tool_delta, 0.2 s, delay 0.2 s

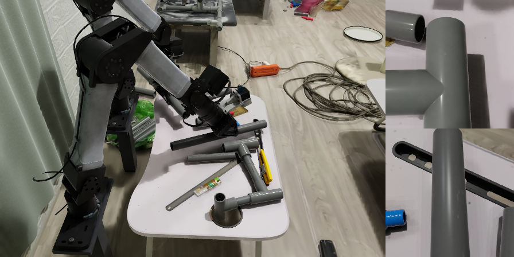R 121 617 740, 61 76 24, 39 -2 -92, 27. L -65 600 877, 34 72 -60, -88 2 -47, 32. Camera 653, 0 64 77, 100 0 0

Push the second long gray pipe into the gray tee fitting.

R480534436515499484473 L531506479494501501468
